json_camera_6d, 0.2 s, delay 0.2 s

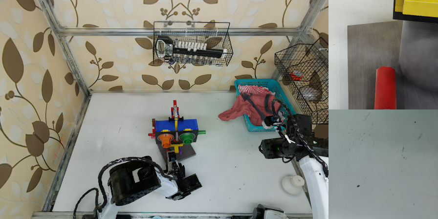R 396 151 746, -4 20 98, 99 -10 6, 31. L 26 244 915, -19 -49 85, 98 -17 12, 14. Camera 893, -2 -63 -78
{"right": {"position": [0.396, 0.151, 0.746], "rotation": [-0.108, -0.975, 0.196, 0.993, -0.098, 0.063], "gripper": 0.031}, "left": {"position": [0.026, 0.244, 0.915], "rotation": [-0.089, -0.853, -0.514, 0.978, -0.174, 0.119], "gripper": 0.014}}

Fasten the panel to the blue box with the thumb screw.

{"right": {"position": [0.396, 0.151, 0.746], "rotation": [-0.109, -0.974, 0.197, 0.993, -0.099, 0.062], "gripper": 0.032}, "left": {"position": [0.029, 0.247, 0.900], "rotation": [-0.089, -0.853, -0.514, 0.978, -0.174, 0.118], "gripper": 0.000}}
